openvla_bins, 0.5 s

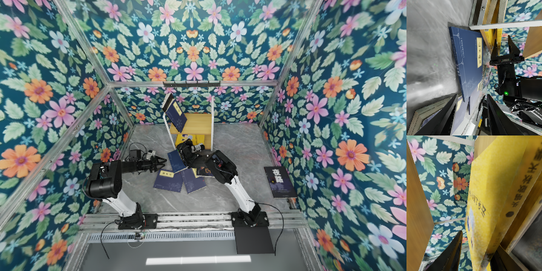R -104 50 1010, 1 -54 84, 7 84 54, 42. L -266 186 917, 82 -1 57, 39 -72 -57, 51. Camera 891, 0 -64 -77

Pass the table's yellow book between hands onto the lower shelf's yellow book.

128 149 111 126 137 113 113 128 128 128 128 128 128 134
